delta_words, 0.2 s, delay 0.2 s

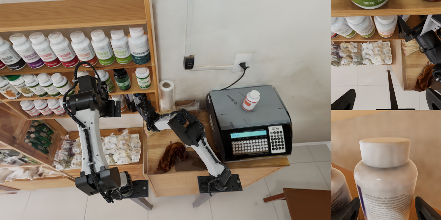R -215 793 629, -58 -2 81, 81 1 58, 76. L -270 648 425, -1 90 44, 100 -1 5, 94. Camera 848, -2 83 55, 100 3 0

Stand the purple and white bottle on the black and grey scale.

R left 10 down 12 away 12 tipnear 2 ccw 1 tipright 2 close 1 L right 0
